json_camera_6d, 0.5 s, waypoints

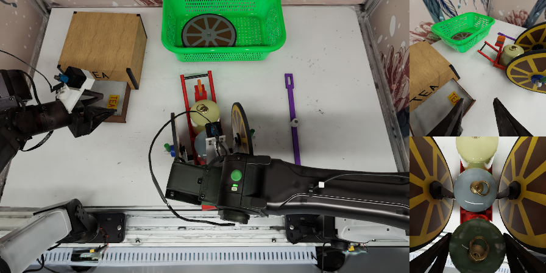R 31 85 577, -5 -2 100, 99 -16 5, 80. L -246 -77 611, 67 -29 69, 62 73 -29, 47. Camera 700, 0 -34 -94
{"right": {"position": [0.031, 0.085, 0.577], "rotation": [-0.161, -0.986, -0.032, 0.986, -0.162, 0.047], "gripper": 0.080}, "left": {"position": [-0.246, -0.077, 0.611], "rotation": [0.413, -0.621, -0.666, 0.619, 0.728, -0.294], "gripper": 0.047}}

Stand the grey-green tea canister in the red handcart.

{"right": {"position": [0.030, 0.094, 0.590], "rotation": [-0.162, -0.986, -0.030, 0.986, -0.163, 0.044], "gripper": 0.069}, "left": {"position": [-0.246, -0.077, 0.611], "rotation": [0.413, -0.621, -0.666, 0.619, 0.728, -0.294], "gripper": 0.046}}
